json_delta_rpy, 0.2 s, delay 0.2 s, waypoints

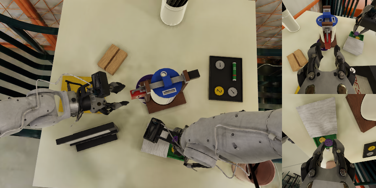R 263 -138 76, 6 16 -99, 94 -35 0, 25. L 389 49 136, 29 -89 -35, -95 -32 1, 38. Camera 215 -20 915, 23 2 -97, 7 -100 0

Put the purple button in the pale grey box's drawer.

{"right": {"position": {"x": 1.9, "y": -1.0, "z": -11.2}, "rotation": {"roll": 0.0, "pitch": -0.1, "yaw": -0.1}, "grip": 0.00}, "left": {"position": {"x": 0.1, "y": 0.0, "z": 0.0}, "rotation": {"roll": 0.1, "pitch": -0.1, "yaw": -0.2}}}
